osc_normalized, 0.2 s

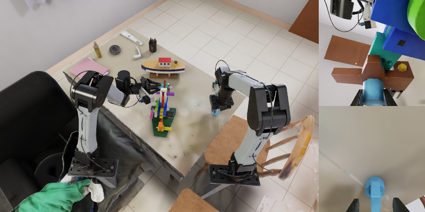R 311 -263 41, -1 0 -100, 14 -99 0, 43. L 393 36 103, 20 -98 -8, -31 1 -95, 24. Camera -189 0 857, 53 3 -85, 5 -100 -1

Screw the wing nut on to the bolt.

[-0.001, -0.005, -0.002, -0.009, -0.004, -0.001, 1.00, 0.000, 0.000, 0.000, 0.000, 0.000, 0.000, 1.00]
